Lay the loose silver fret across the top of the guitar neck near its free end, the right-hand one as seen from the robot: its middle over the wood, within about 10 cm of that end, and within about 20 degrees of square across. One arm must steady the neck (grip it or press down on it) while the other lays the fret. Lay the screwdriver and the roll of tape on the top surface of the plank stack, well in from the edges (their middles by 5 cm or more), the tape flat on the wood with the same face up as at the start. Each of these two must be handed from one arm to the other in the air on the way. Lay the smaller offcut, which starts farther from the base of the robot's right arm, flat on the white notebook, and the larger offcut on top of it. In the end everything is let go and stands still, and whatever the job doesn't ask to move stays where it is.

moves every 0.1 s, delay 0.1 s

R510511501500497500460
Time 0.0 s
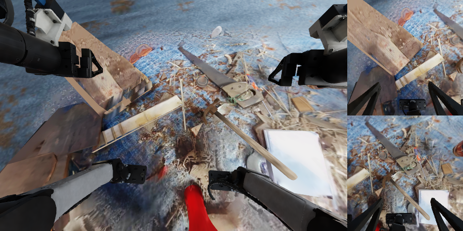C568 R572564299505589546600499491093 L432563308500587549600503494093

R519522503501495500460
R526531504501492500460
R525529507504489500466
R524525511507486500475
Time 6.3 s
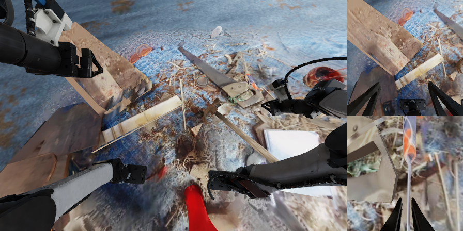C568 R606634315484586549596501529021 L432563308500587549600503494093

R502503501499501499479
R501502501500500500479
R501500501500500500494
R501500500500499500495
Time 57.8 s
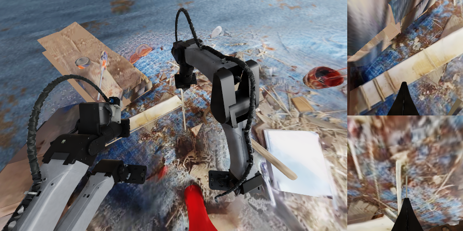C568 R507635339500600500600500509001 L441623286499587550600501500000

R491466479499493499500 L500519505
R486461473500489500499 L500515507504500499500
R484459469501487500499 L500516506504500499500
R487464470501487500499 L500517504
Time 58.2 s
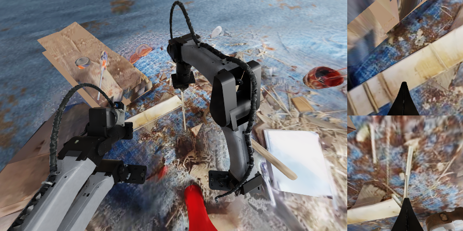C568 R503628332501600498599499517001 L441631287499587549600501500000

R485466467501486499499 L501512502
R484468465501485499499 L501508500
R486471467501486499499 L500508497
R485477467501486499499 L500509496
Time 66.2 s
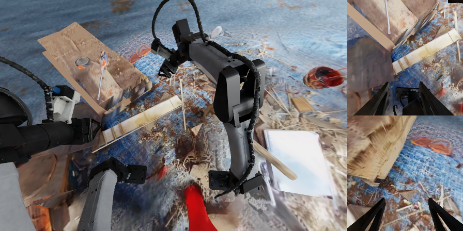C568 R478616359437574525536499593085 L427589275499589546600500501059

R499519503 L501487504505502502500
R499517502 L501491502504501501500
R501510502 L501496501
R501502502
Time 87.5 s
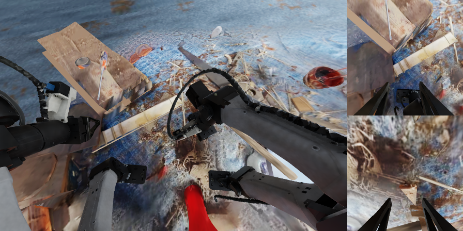C568 R515626277489599495459500591061 L428586276499586550600501500059

R496518504
R497519502
R498518501
R498515501
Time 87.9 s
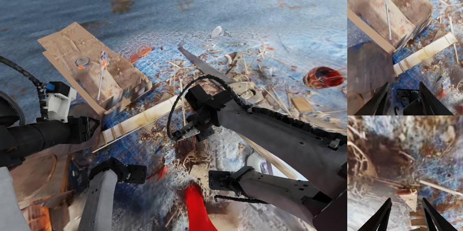C568 R515631278488599496459498591061 L428586276499586550600501500059

R498514501
R498514500
R499515500
R499512499
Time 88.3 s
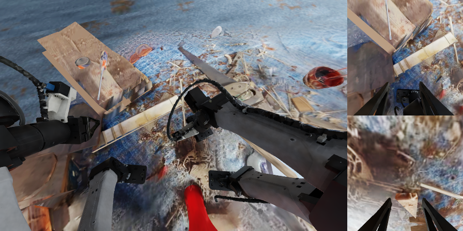C568 R514633278488599497459498591061 L428586276499586550600501500059

R499509500
R499507500
R500506499
R501506498
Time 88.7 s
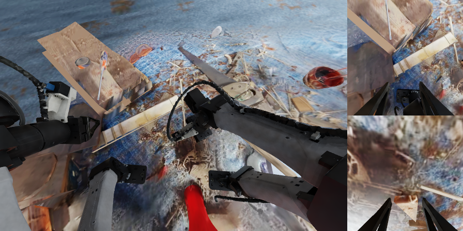C568 R514634279487599497459497591061 L428586276499586550600501500059

R501506498
R501505498
R500503499498500500460
R500501499499500500460
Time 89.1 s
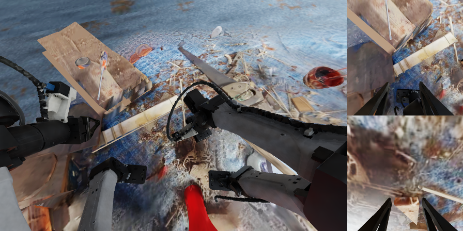C568 R514636278488599496459499591044 L428586276499586550600501500059

R500500500499500500460
R500500500499500500460
R500500500499500500460
hold
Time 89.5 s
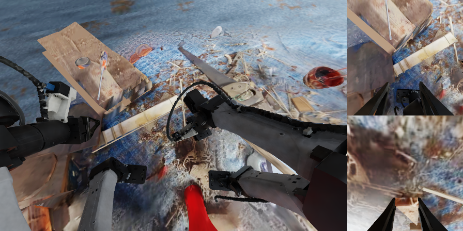C568 R514636278488599496459499591044 L428586276499586550600501500059

hold
hold
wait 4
R500486499
R500472499
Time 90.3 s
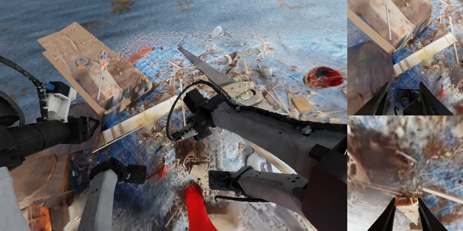C568 R514636278489599495459500591044 L428586276499586550600501500059

R514460498501506500490
R528452497502511500490
R541458493503515500490
R545468491501517499490
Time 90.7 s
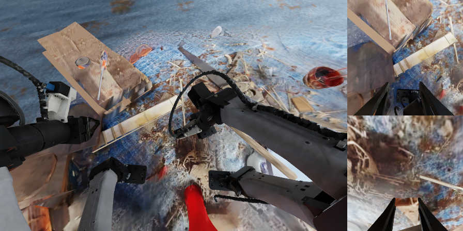C568 R518626279488599496465499594044 L428586276499586550600501500059

R545478489500516497490
R545483488500515497490
R546484487500515496490
R546484487501514496490
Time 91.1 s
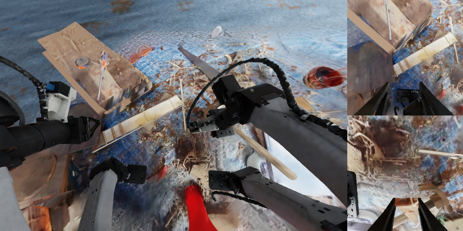C568 R532619278487599499485499599044 L428586276499586550600501500059

R546485486501514496490
R546486486501513496490
R545486487501513495490
R545486488500512495490
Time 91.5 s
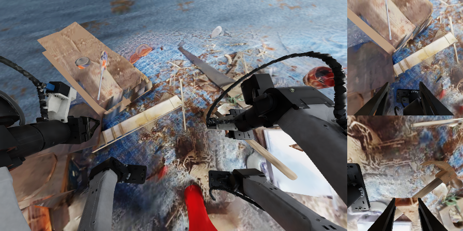C568 R546615276488599502505499600044 L428586276499586550600501500059

R545484489501512495490
R544483491502512495490
R544483491503512494490
R544484491502512494490
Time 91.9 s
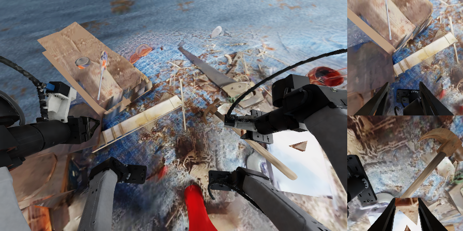C568 R561611273489599503526500597044 L428586276499586550600501500059

R543484491502511494490
R544485492501511494490
R545488491500512495490
R543489491500512495490
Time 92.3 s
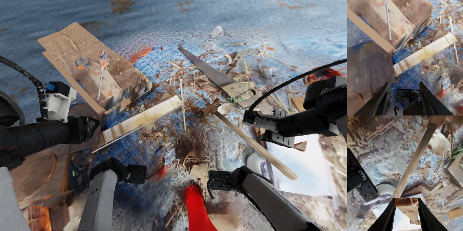C568 R573608272492599507541497591044 L428586276499586550600501500059

R544490490500512495490
R544489491500513494490
R543490491500512494490
R544490492500513494490
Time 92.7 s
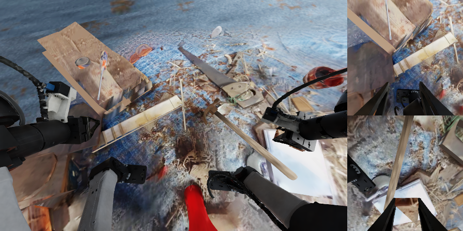C568 R587607270494599508556497583044 L428586276499586550600501500059

R546490492500514494490
R546490493500514494490
R547491492500514493490
R547491492500515493490
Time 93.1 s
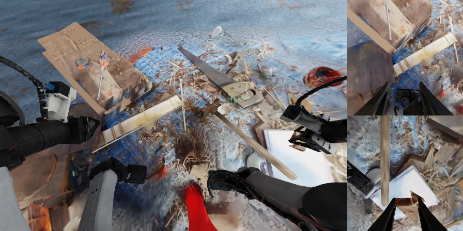C568 R600605268495600509569497573044 L428586276499586550600501500059

R546491492500515493490
R536506494500512494490
R525519495500509494490
R517526496499506495490
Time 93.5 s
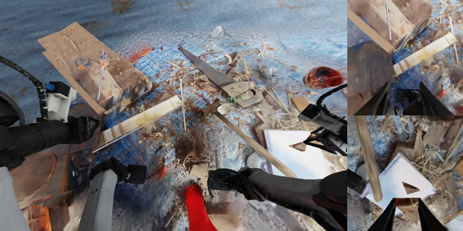C568 R612606267499599510578495563044 L428586276499586550600501500059

R514525496499505495490
R513520498499504495490
R511516497499503494490
R509514497499502495490
